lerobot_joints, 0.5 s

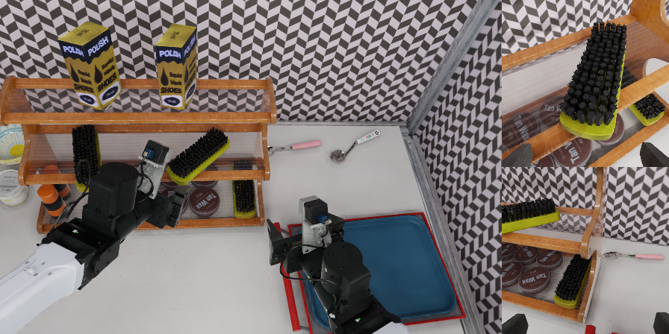R joints 25 71 27 29 9 2, 362 -167 185, 93 25 -27, 27 -96 0, 92. L joints -28 96 64 3 1 1, 442 70 190, 76 -43 -49, -49 -87 0, 80. Camera 9 -3 895, 55 -11 -83, -6 -99 9
{"right_j1.pos": 25.2, "right_j2.pos": 71.5, "right_j3.pos": 27.3, "right_j4.pos": 28.8, "right_j5.pos": 9.4, "right_j6.pos": 2.3, "right_grip.pos": 99, "left_j1.pos": -27.7, "left_j2.pos": 95.9, "left_j3.pos": 63.9, "left_j4.pos": 3.0, "left_j5.pos": 0.8, "left_j6.pos": 1.3, "left_grip.pos": 86}

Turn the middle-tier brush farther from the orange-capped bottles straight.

{"right_j1.pos": 25.2, "right_j2.pos": 71.5, "right_j3.pos": 27.3, "right_j4.pos": 28.8, "right_j5.pos": 9.4, "right_j6.pos": 2.3, "right_grip.pos": 99, "left_j1.pos": -28.1, "left_j2.pos": 99.0, "left_j3.pos": 66.8, "left_j4.pos": 4.6, "left_j5.pos": 0.5, "left_j6.pos": 1.1, "left_grip.pos": 87}
